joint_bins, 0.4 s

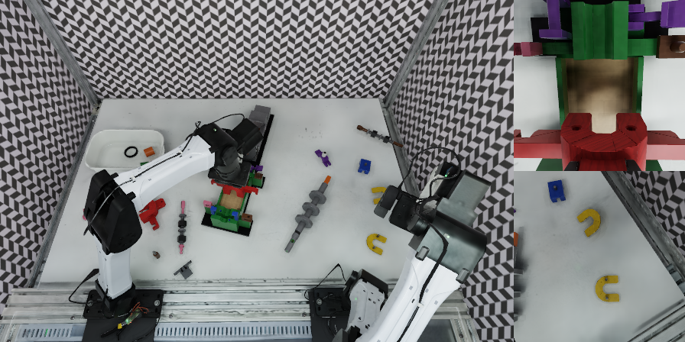R joints -35 44 76 -84 -4 -3, 138 -383 286, 52 -30 -80, -50 -87 0, 105. L joints -46 113 102 -68 -7 -31, 307 16 132, 21 -6 -98, -26 -97 0, 26. Camera -119 -39 880, 52 -1 -85, -1 -100 1

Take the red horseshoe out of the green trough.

128 128 128 128 128 128 255 128 128 128 128 128 128 0
